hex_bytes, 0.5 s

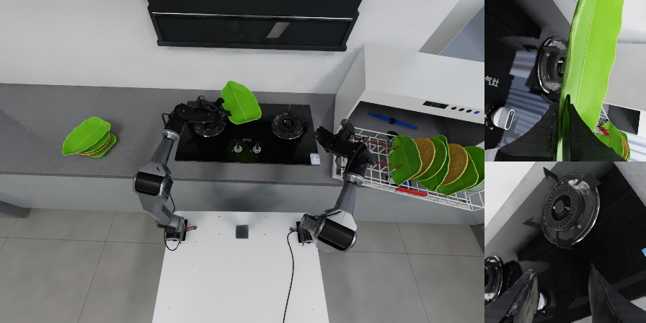R 320 673 484, -24 63 73, 67 66 -35, 40. L -57 649 586, 73 50 47, 47 -86 18, 4. Camera 865, 1 88 48, 100 -1 0

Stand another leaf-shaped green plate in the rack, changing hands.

5235FA886A07682B0699E5098389C083E5DB912FFF
